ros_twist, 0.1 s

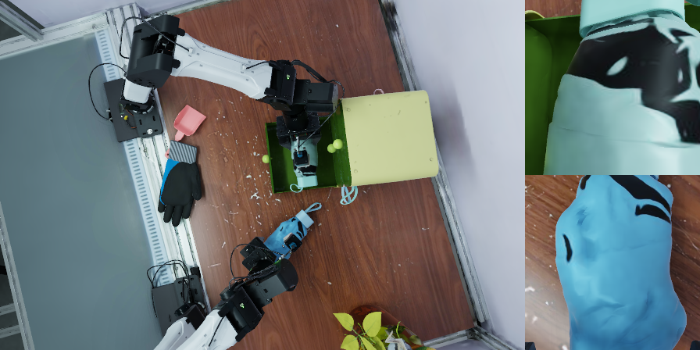R 251 -193 69, 33 22 -92, 52 -86 -2, 83. L 398 61 88, 13 -53 -84, -97 12 -22, 52. Camera 269 -38 915, 1 6 -100, 97 -25 -1

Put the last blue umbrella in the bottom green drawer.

right_twist: {linear: {x: 0.048, y: 0.027, z: -0.112}, angular: {x: 0.00, y: 0.00, z: 0.00}}
right_gripper: {position: 0.082}
left_twist: {linear: {x: 0.040, y: -0.006, z: -0.089}, angular: {x: 0.00, y: -0.14, z: 0.00}}
left_gripper: {position: 0.013}
